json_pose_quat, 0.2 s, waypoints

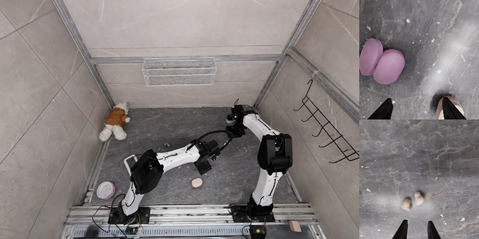R 411 -280 80, 13 2 -99, 9 -100 -1, 25. L 224 -68 66, 8 -12 -99, -88 -47 -2, 61. Camera -92 46 875, 63 0 -77, -1 -100 -1
{"right": {"position": [0.411, -0.280, 0.080], "rotation": [0.008, -0.997, -0.045, -0.066], "gripper": 0.025}, "left": {"position": [0.224, -0.068, 0.066], "rotation": [0.031, 0.854, -0.515, 0.067], "gripper": 0.061}}

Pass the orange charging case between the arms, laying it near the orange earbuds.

{"right": {"gripper": 0.026}, "left": {"position": [0.153, -0.046, 0.066], "rotation": [0.000, 0.819, -0.573, -0.005], "gripper": 0.062}}
